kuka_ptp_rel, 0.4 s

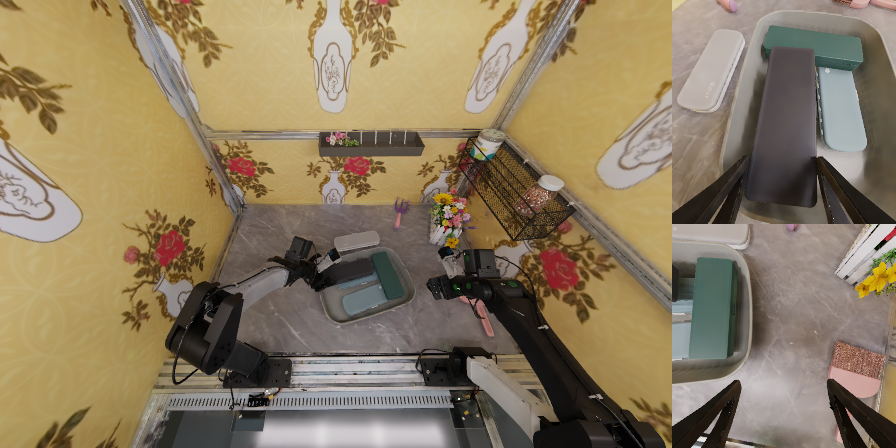R joints -1 55 43 -49 -5 -14, 239 -295 141, 49 8 -87, 24 -97 5, 89. L joints -24 89 48 -16 30 36, 297 85 90, 23 -65 -72, -93 -36 3, 68. Camera -59 61 800, 65 0 -76, 0 -100 -1

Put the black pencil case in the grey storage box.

R: GRIP(89.8)
L: PTP_REL {A1 -0.05, A2 2.88, A3 -3.21, A4 6.60, A5 -0.12, A6 -0.35}
L: GRIP(27.9)
